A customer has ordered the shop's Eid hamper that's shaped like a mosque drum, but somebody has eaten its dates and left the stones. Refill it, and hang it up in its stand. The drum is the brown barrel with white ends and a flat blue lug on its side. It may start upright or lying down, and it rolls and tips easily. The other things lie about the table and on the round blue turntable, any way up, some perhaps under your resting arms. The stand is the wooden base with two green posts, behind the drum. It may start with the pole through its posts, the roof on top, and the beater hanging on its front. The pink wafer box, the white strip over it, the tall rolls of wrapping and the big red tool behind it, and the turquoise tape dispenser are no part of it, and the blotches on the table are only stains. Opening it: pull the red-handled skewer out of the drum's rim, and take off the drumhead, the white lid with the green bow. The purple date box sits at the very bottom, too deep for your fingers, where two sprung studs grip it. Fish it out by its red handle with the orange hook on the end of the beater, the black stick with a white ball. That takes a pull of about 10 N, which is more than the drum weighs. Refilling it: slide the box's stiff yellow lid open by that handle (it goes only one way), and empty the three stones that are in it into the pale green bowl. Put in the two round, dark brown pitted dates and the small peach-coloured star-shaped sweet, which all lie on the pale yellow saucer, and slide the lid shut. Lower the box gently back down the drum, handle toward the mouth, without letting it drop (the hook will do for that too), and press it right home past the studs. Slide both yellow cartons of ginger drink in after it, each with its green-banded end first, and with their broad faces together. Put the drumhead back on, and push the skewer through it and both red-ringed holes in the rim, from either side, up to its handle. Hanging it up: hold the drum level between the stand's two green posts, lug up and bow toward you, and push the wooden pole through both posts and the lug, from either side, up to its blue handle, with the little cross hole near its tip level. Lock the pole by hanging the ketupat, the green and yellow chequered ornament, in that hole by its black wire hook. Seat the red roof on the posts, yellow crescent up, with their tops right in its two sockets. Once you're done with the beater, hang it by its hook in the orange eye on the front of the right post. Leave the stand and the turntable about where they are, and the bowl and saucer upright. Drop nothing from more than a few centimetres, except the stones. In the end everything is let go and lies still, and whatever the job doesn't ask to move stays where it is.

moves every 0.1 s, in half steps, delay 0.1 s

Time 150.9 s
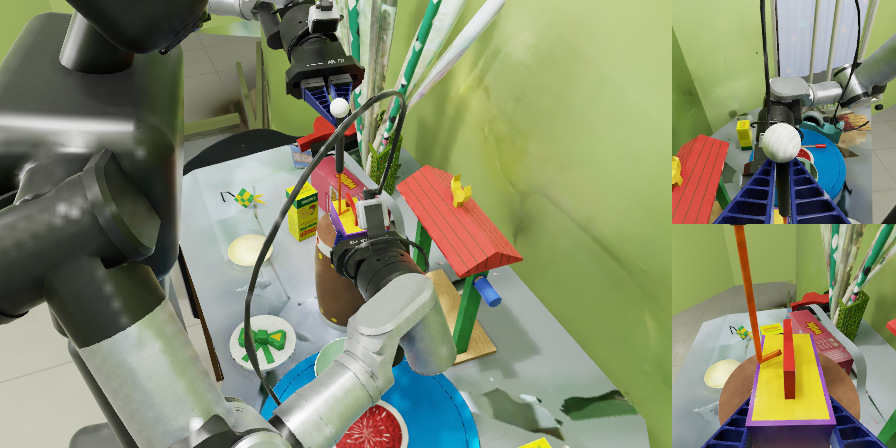C541 R513653422473523594596499528052e480635314 L507601420526519405404500473013e429586515

L519498505
L519498505
L512490502
L504482501
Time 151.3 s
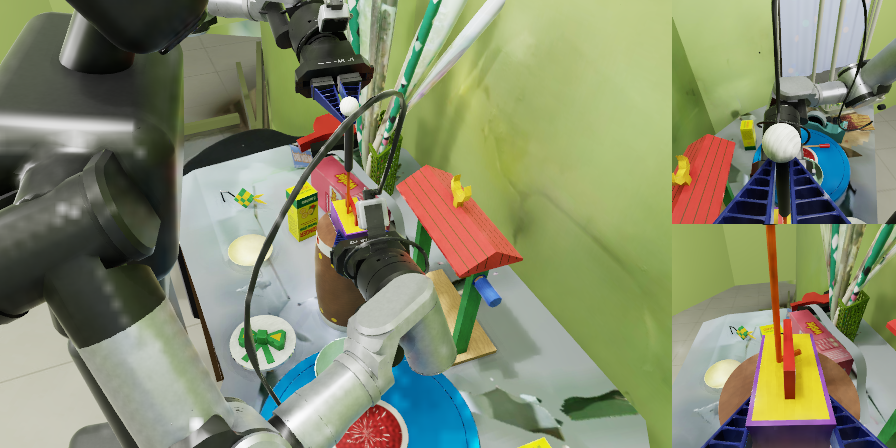C541 R513653422473523594596499528052e480635314 L511601421526519405404500473013e432587514

R500500500500500500540 L500486500
R500500500500500500540 L502494500
R500500500500500500535
R500500500500500500515
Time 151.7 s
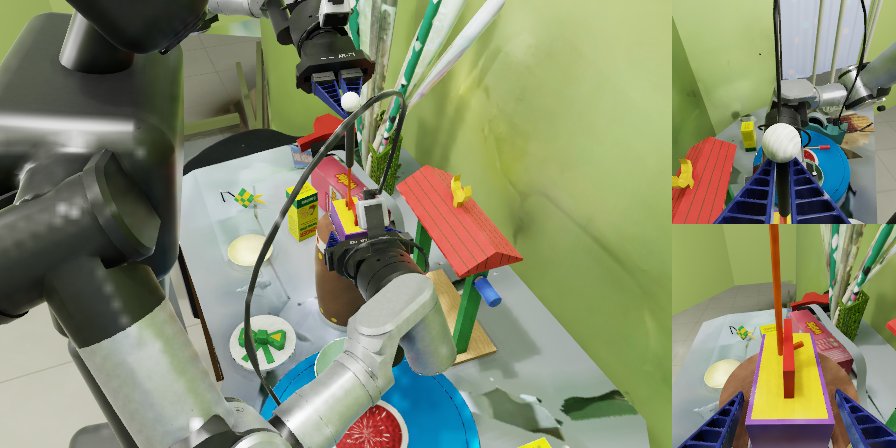C541 R513653421473523594596499528083e480635314 L511599421526519405404500473013e433587514

hold
hold
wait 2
L500510500
L500524500
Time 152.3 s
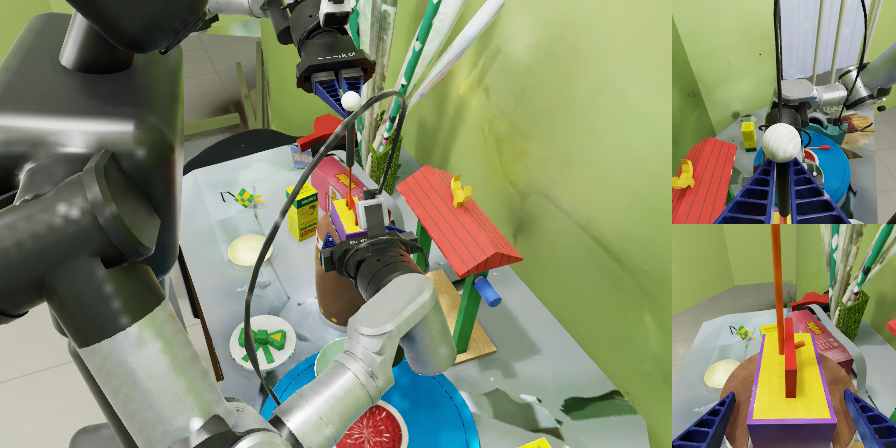C541 R513653421473523594596499528091e480635314 L511599421526519405404500473013e433587514

L500530500
L500524500
L500524500
L500528500
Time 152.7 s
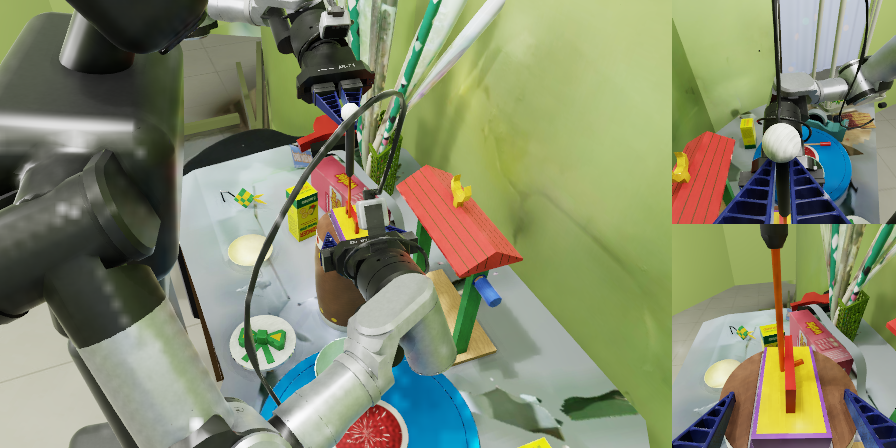C541 R513653421473523594596499528091e480635314 L511604421526519405404501474013e432589514

L500530500
L502524500
Re503494492 L502524500
Re503494492 L500528500
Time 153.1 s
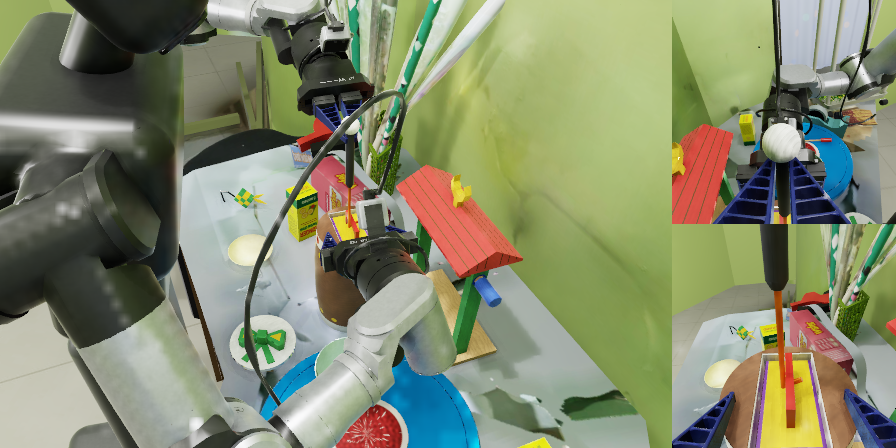C541 R513653421473523594596500528091e480635314 L511609421526519405404501474013e432592513

L500530502
L500524502
R500498500496500497500 L500524500
R500498498492500497500 L498528500
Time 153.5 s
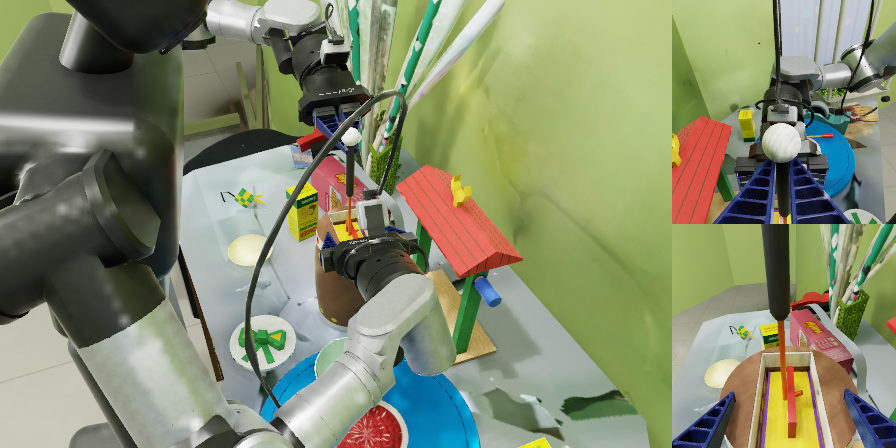C541 R513653421473523594596500528091e481634313 L511614421526519405404501473013e432595513

R498496498492500497500 L498530500
R498498500494500497500 L498524500
R500498500492500497500 L500524500
R500498498490500496500 L500528500
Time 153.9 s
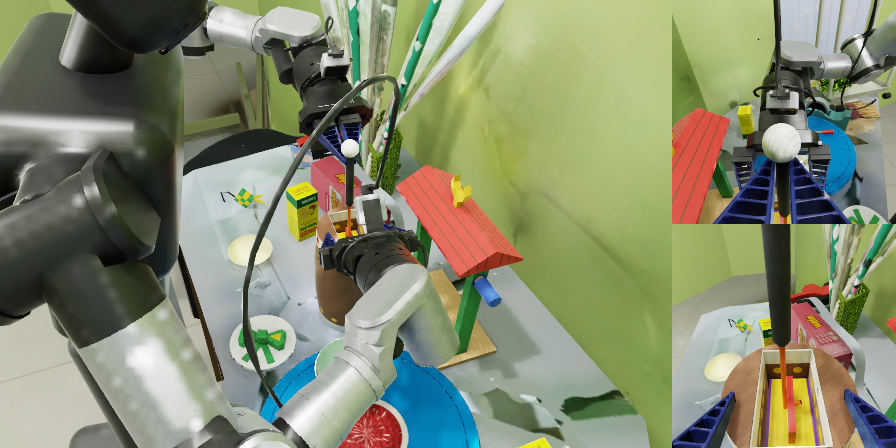C541 R513653421474529592596499527091e482632312 L511620421526519405404501473013e432598512

R500496498490500496500 L498530500
R500496498492500499500 L498524500
R500496498492498497500 L498524500
R498498498492498497500 L500528500
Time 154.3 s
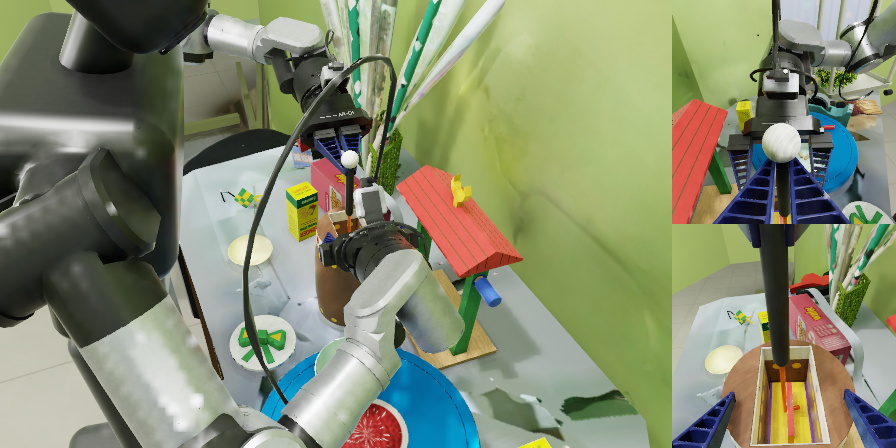C541 R513652420475535590596499527091e485630310 L511625421526519405404501473013e432601511

R498498498490500496500 L498532500
R498498498492500499500 L498524500
R498496500492498499500 L498524500
R498498498490500498500 L500528500
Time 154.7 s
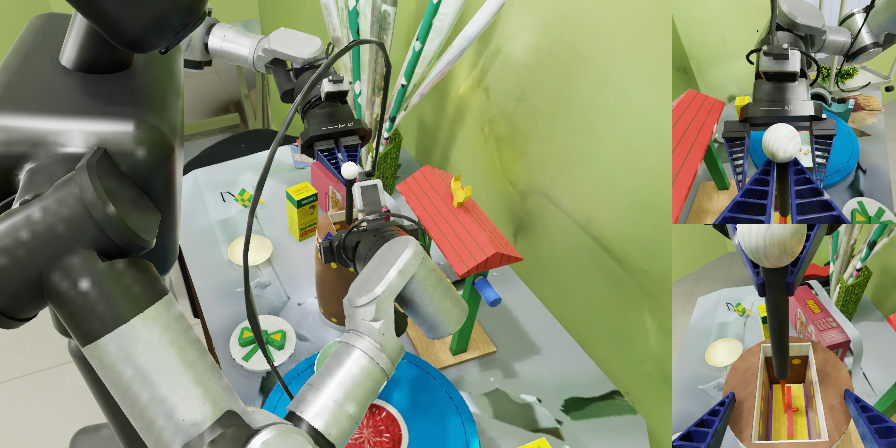C541 R513652420475541588596500527091e487628310 L511630421526519405404501473013e432604510

R500496498490500496500 L498532502
R498498498494500497500 L498524502
R498498498492498497500 L498524500
R499500496490500496500 L500526500
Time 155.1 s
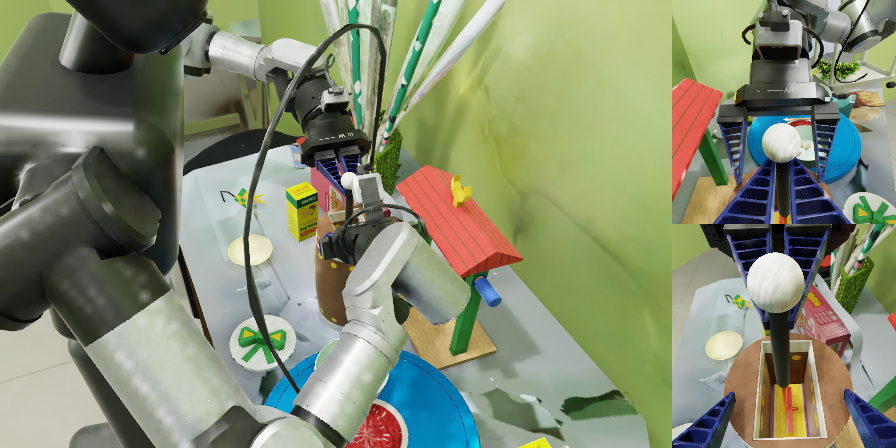C541 R513652419476546585596500527091e489626310 L511635421526519405404501473013e431607509

R500496498490500496500 L498530500
R498498498492500499500 L498524500
R500498498492498497500 L498524500
R499500496492498497500 L500526500
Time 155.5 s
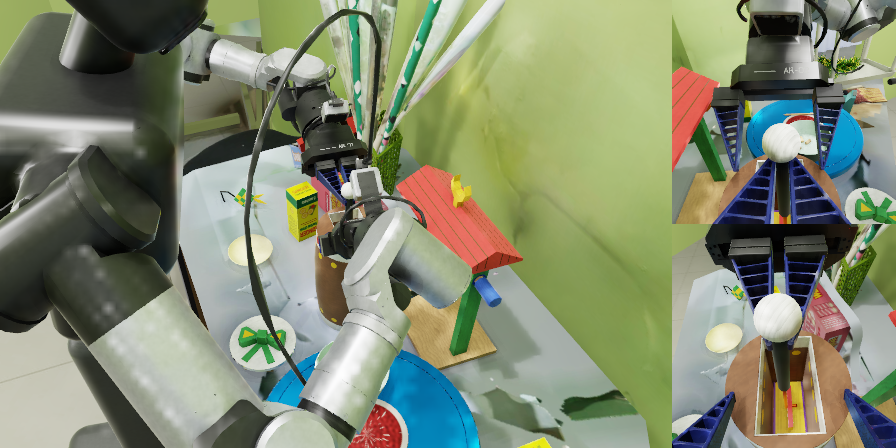C541 R513651419477552582596500527091e492623310 L511641421526519405404501473013e432610508

R500498498492500499500 L498526500
R498498498492500499500 L498522500
R498498498e513482494 L498516500
Re509484491 L498516500
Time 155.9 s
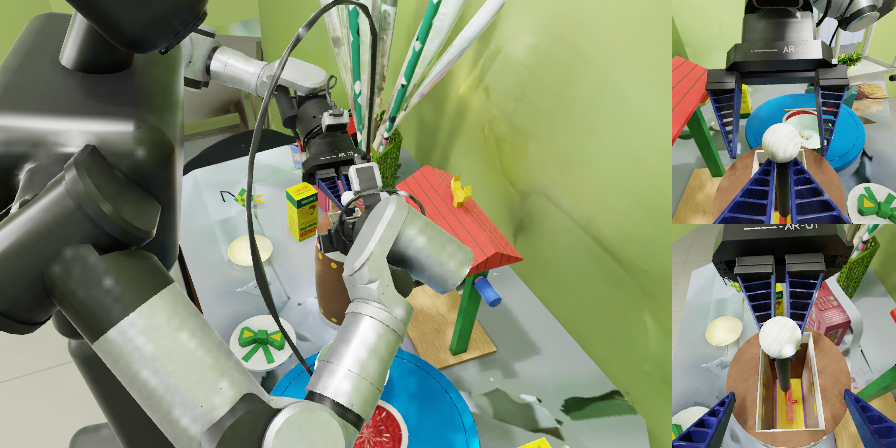C541 R513651418478556580596500527091e494621310 L511645421526519405404501473013e432613507

L498516500
L498516500
L498514500
L498514500
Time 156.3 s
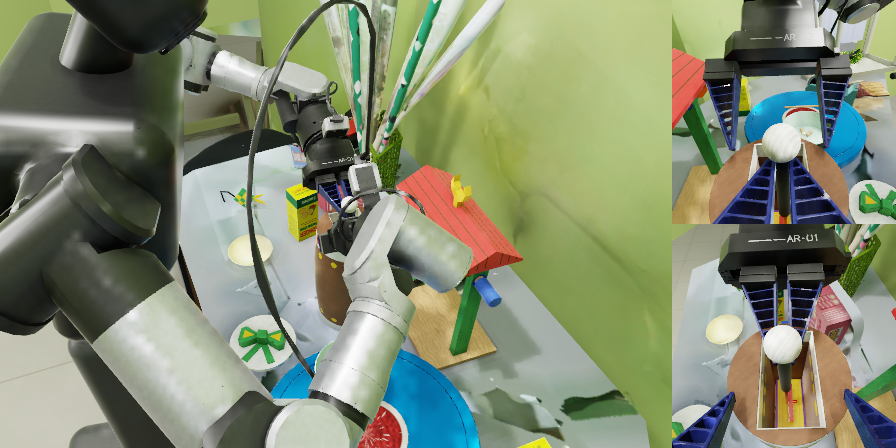C541 R513651418478557579596500527091e495620309 L511648421526519405404501473013e432614506

L498512500
L498512500
L498512500
L498512500
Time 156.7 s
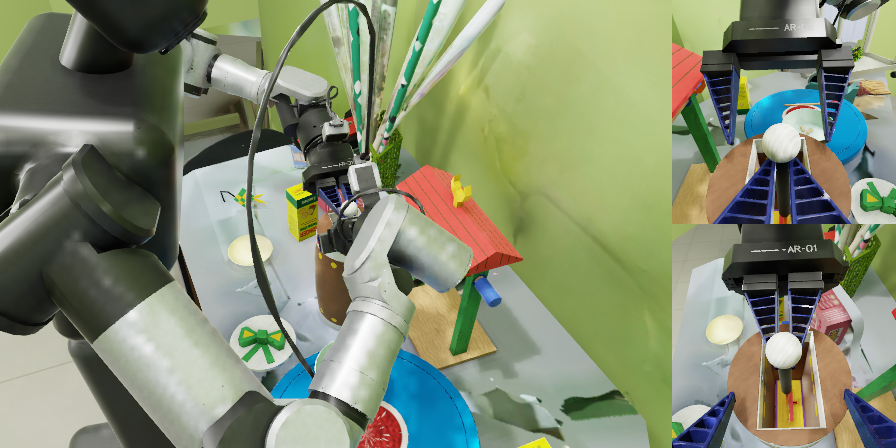C541 R513651418478557579596500527091e495620309 L511650421526519405404501473013e432616505

L498510500
L496508499
L496508497
L498510498
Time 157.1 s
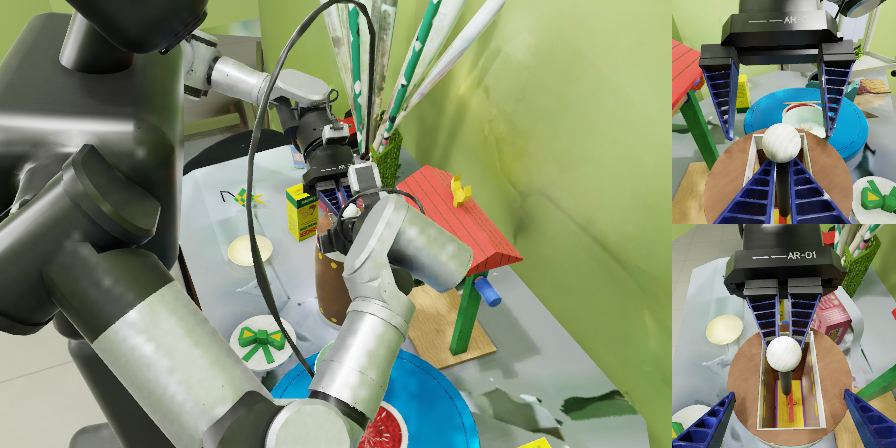C541 R513651418478557579596500527091e495620309 L511651421526519405404501473013e432616505

L498508500
L498510502
L496510499
L498512500
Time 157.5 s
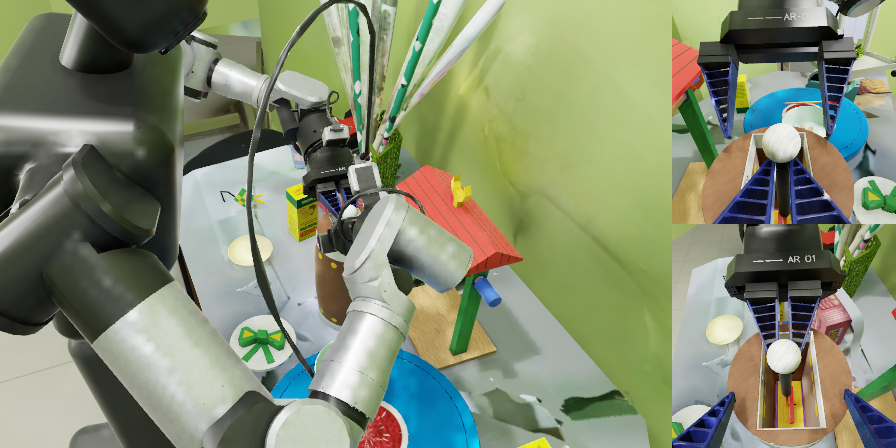C541 R513651418478557579596500527091e495620309 L511652421526519405404501473013e432617504

L498512500
L498512500
L500510500
L500510502
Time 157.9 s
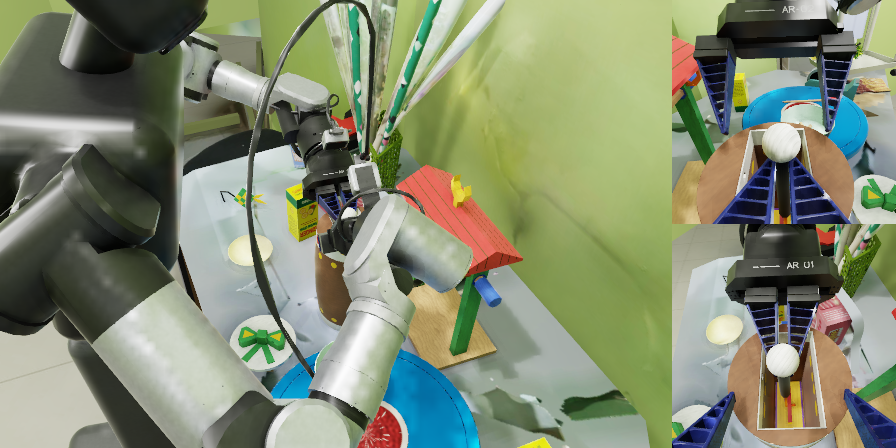C541 R513651418478557579596500527091e495620309 L511653421526518405404500474013e432618504

L500510502
L500510502
L497510504
L497510504
L499510504
L499510504
L497510504
L498510502
L500498502
L500488502
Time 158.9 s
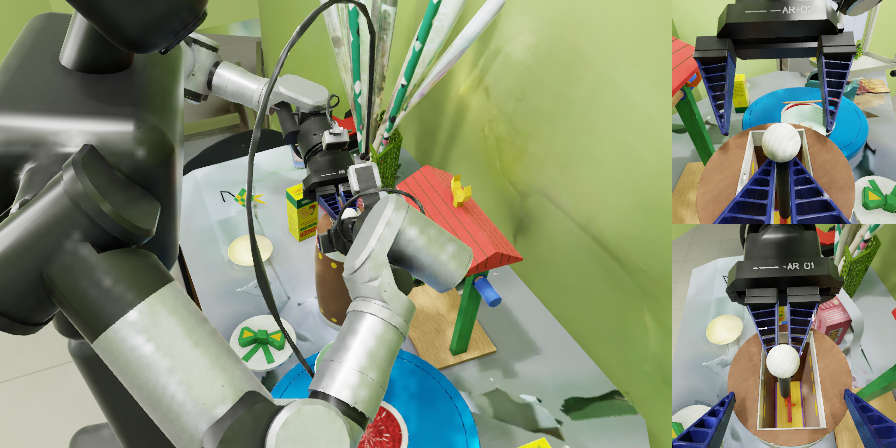C541 R513651418478557579596500527091e495620309 L511653421526518405404500473013e431618504

L496488501500482500490
L494494499498466500490
L484500497500462502490
L484500497500462502490
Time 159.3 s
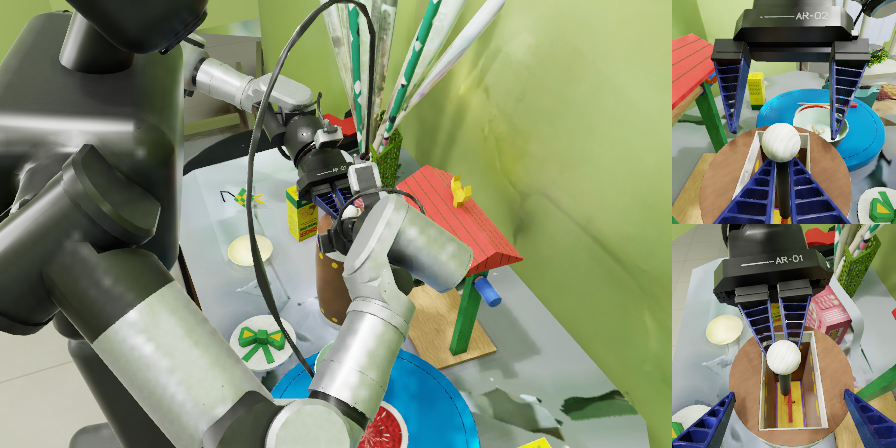C541 R513651418478557579596500527091e495620309 L511652421542519411409500458013e423616505

L485498496498464502490
L486498496500464502490
L490470496500478502490
L489442494
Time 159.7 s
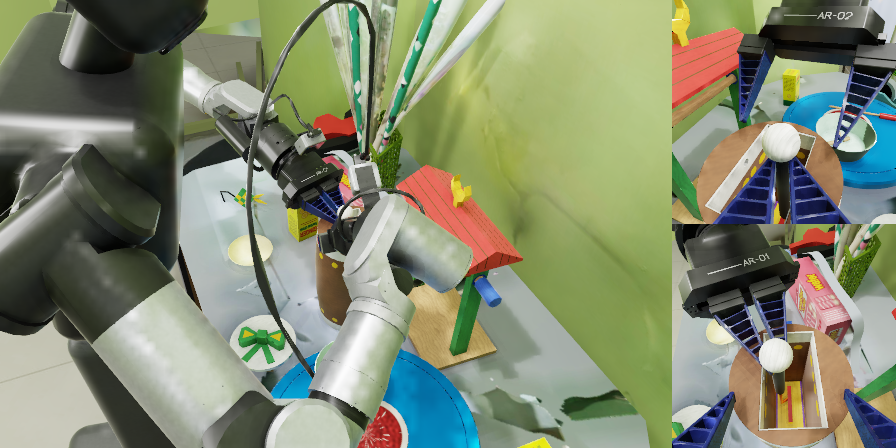C541 R513651418478557579596500527091e495620309 L510652421562519424423500436013e411614505

L497418495498508498490
L501408494500514498490
L502402498501524496490
L501392496501532496490
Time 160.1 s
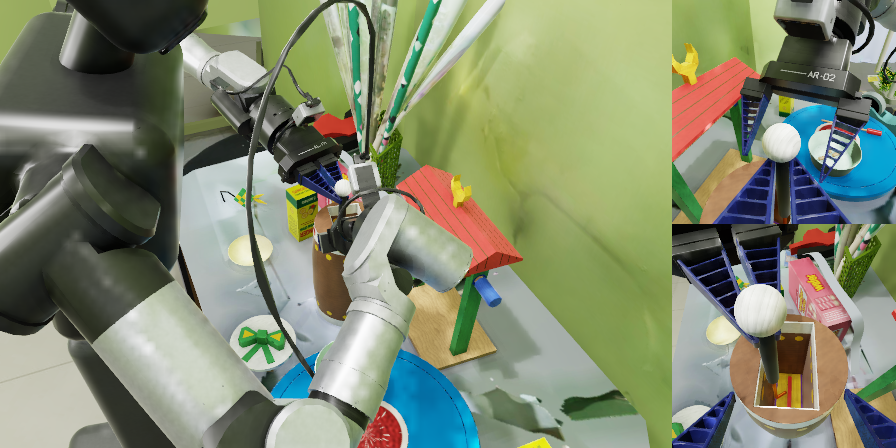C541 R513651418478557579596500527092e495620309 L509638421561519423422498438013e414602511

L508390503503534496490
L508390503503534494490
L507390505501532494490
L508388503501532496490
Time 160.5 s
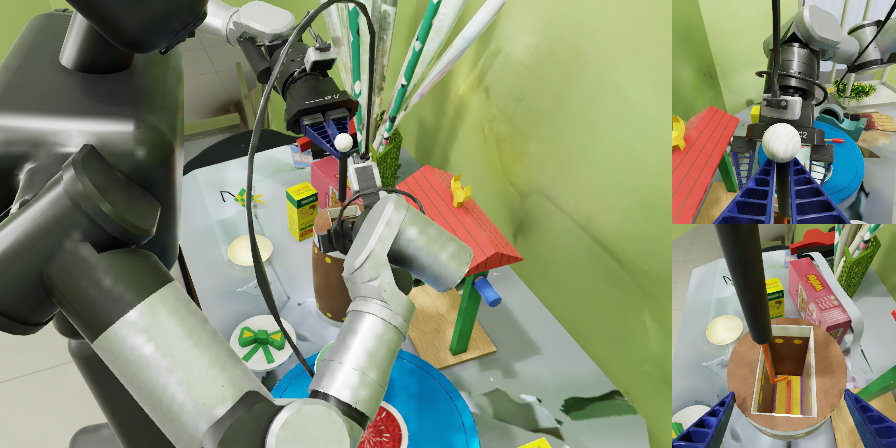C541 R513651418478557579596500527092e495620309 L509616420539519410409499460013e423591514

L508434503503518496490
L508480503503504496490
hold
hold
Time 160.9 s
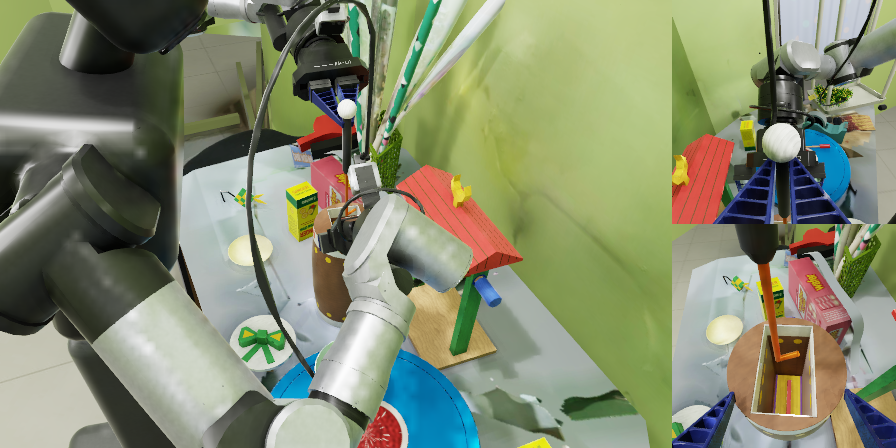C541 R513651418478557579596500527092e495620309 L510602421527519405404501473013e431588514

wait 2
L500502500511510455490
L500500500524518411490
L498498500526520401490
L496496499526520399490
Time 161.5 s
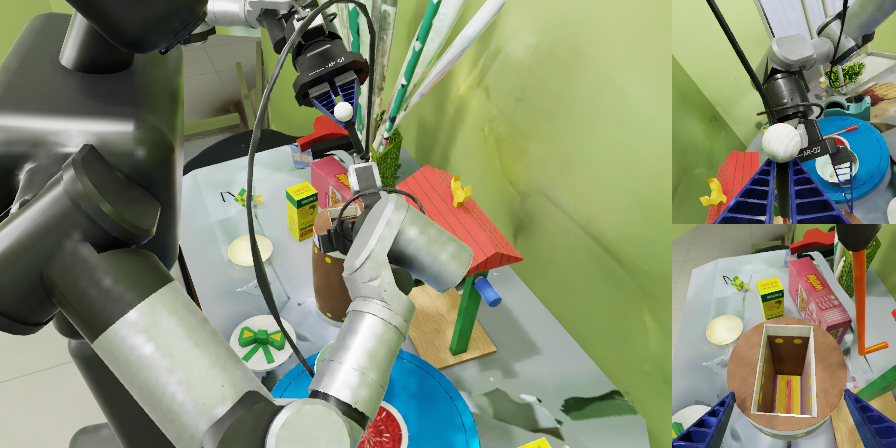C541 R513651418478557579596500527092e495620309 L510602421526519405412544484013e430594513

L498496500526520399490
L498496500526520399490
L500498498526518401490
L500498498526518401490
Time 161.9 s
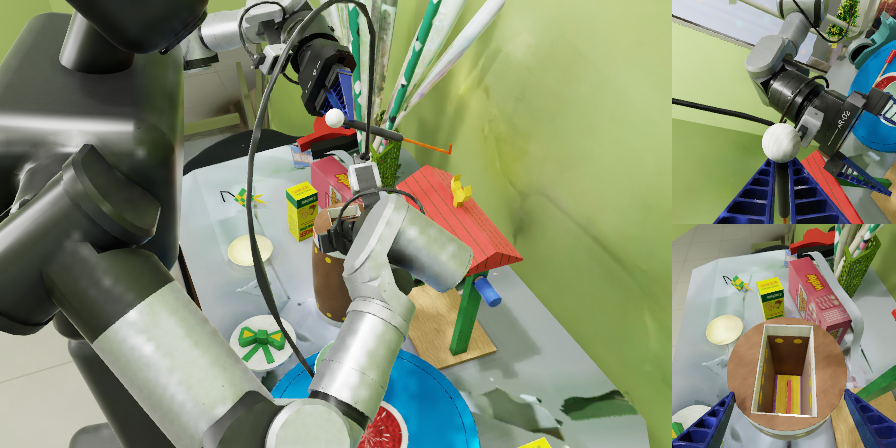C541 R513651418478557579596500527092e495620309 L510602421526519405468594510013e430607509

L498496500515512444490
L500496502502502488490
hold
hold
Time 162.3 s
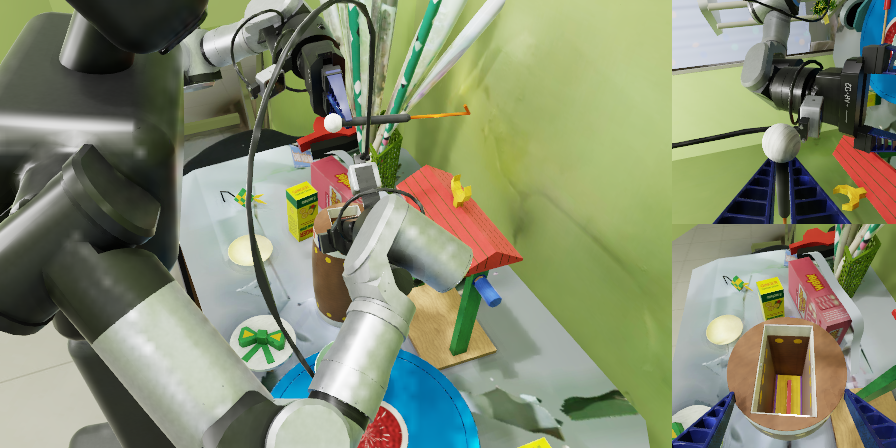C541 R513651418478557579596500527092e495620309 L510602421526519405502598520013e431614506

L502498502488494500490e482520489
L506496515465482503490e444552471
L506498523463478504490e435554465
L503502517481488503490e463528480
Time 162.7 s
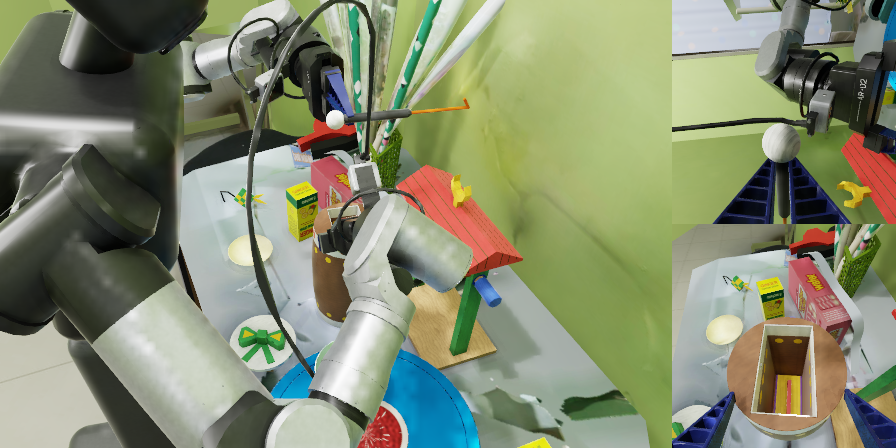C541 R513651418478557579596500527092e495620309 L511601423534505406501600506013e425619503

L499500504
hold
hold
hold
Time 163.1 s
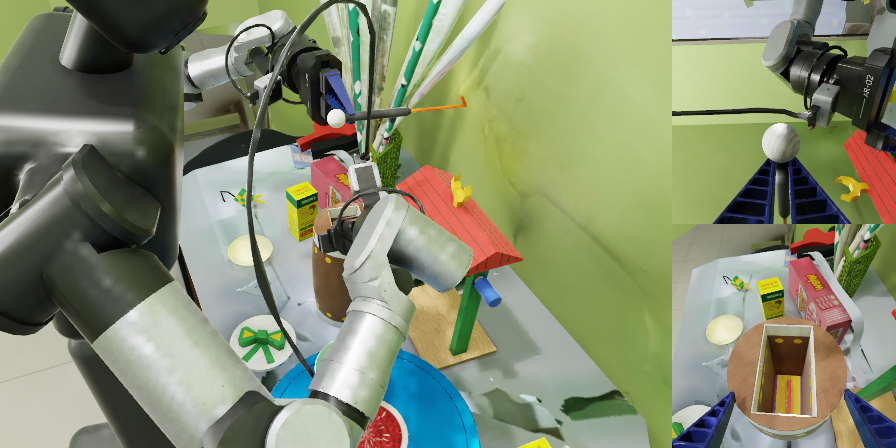C541 R513651418478557579596500527092e495619309 L511602424537501407500600501013e421622501

R500468500500504514460
R500436500499508530460
R508420503501510533467
R506424503501510533486
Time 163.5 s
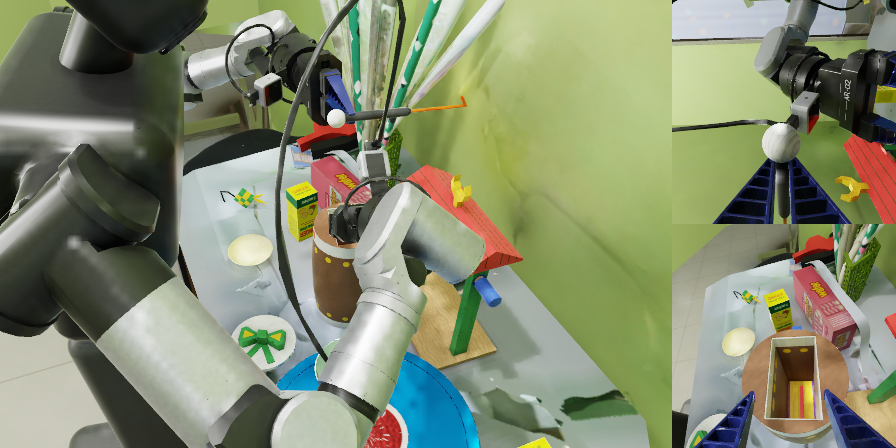C541 R512645418473554580596511525059e497618310 L511602424537501407500600501013e421622501

R508432501501510535495e528460504
R512440502499510534500e526458502
R518452503499510534500
R515456504501508535500
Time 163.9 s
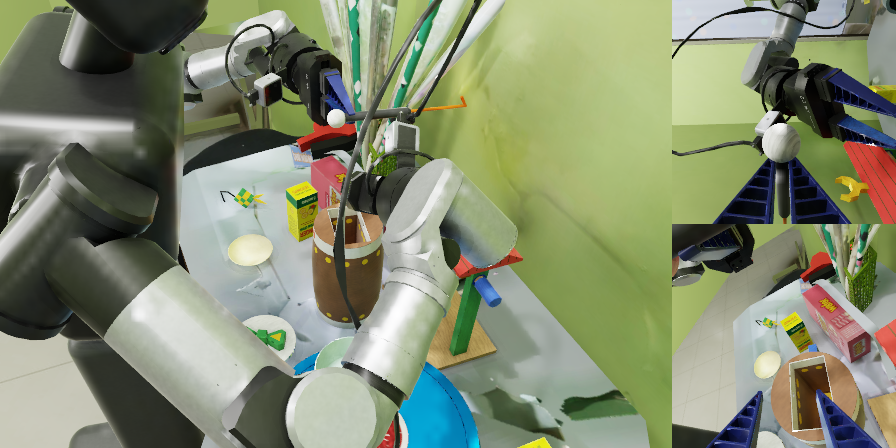C541 R514630418465546582591539517046e502610312 L511602424537501407500600501013e421622501

R519458505501510535500
R519460505501510535500e515472506
R519464505501510535500e515470504
R526470502497510534500
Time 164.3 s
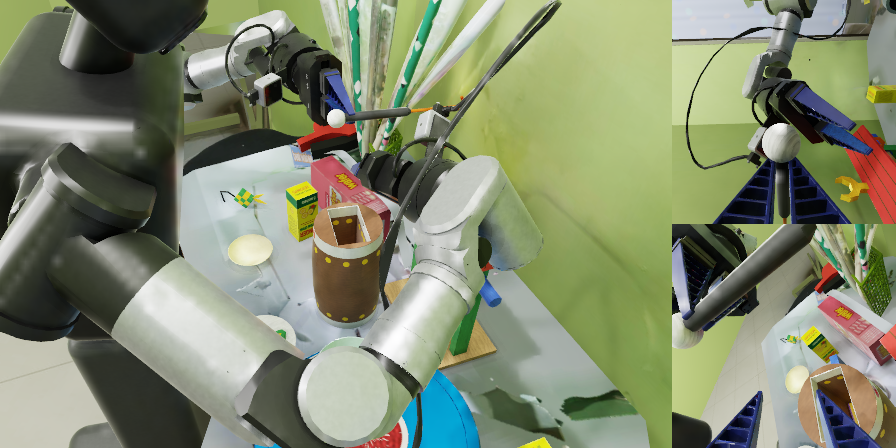C541 R516622419460536584580559513046e505607314 L511602424537501407500600501013e421622501

R524470504499510534500
R521470505501510535500
R521472505500510536500
R523472506500510536500e511484510
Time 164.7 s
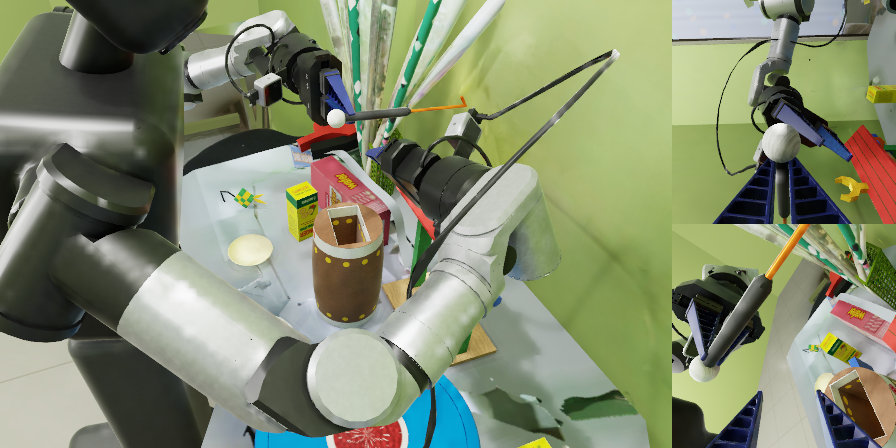C541 R521616419458527587563577506046e507605316 L511602424537501407500600501013e421622501

R523472506501510535500e509482507
R526476504499510534500
R523474506499508534500
R523474506499508534500
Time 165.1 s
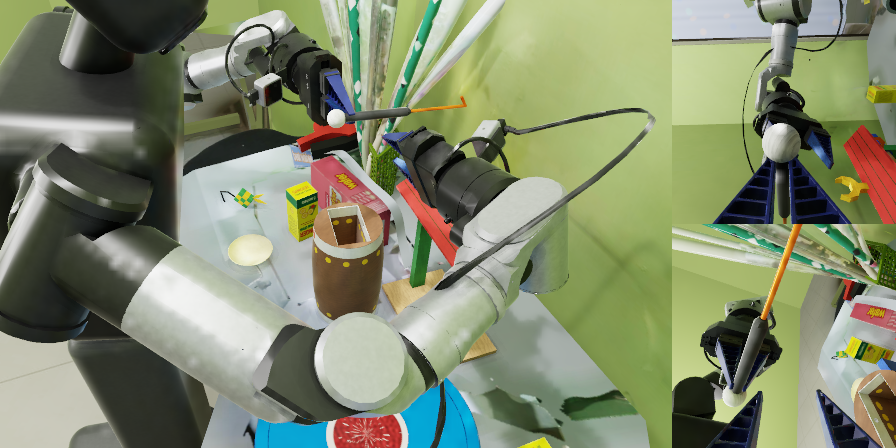C541 R526610420459515590538593502046e508603318 L511602424537501407500600501013e421622501

R523472506501510535500
R522474503500510536500
R524474504500510536500
R523474506501510535500e502492498
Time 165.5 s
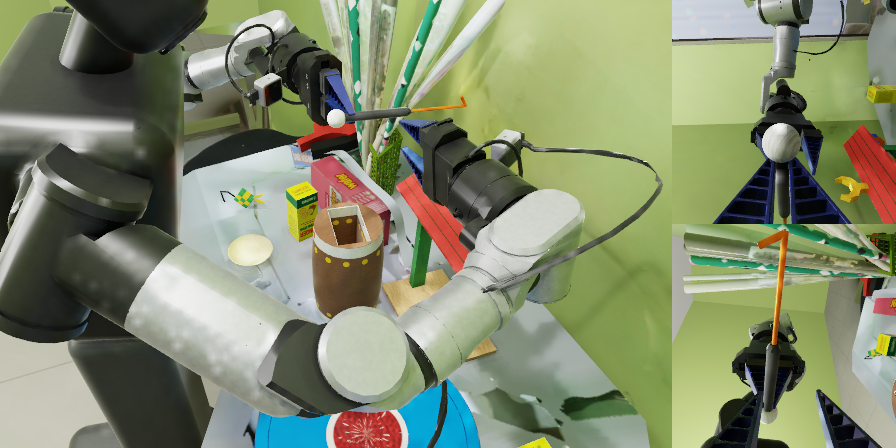C541 R531604421462505593512599500046e508603320 L511602424537501407500600501013e421622501

R514484504501506520500e503490496
R504498501
hold
hold
